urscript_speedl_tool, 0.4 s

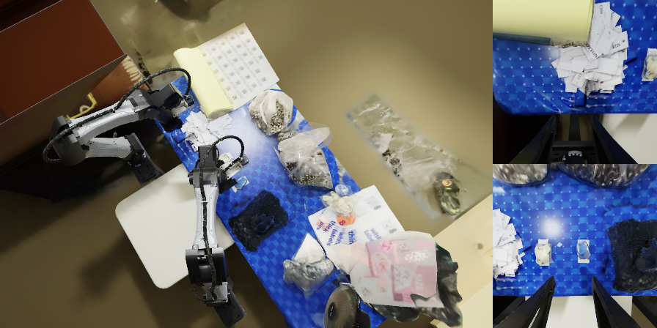R -64 1129 231, 32 92 22, 54 1 -84, 52. L -269 1143 444, 20 97 13, 56 0 -83, 48. Camera 1256, 0 97 24, 100 0 0

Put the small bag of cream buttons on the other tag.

speedl(in_tool([-0.001, 0.031, -0.019, -0.02, -0.03, -0.01]), a=5) # right
rq_move(113) # right
speedl(in_tool([0.000, 0.000, 0.000, 0.00, 0.00, 0.00]), a=5) # left
rq_move(123) # left
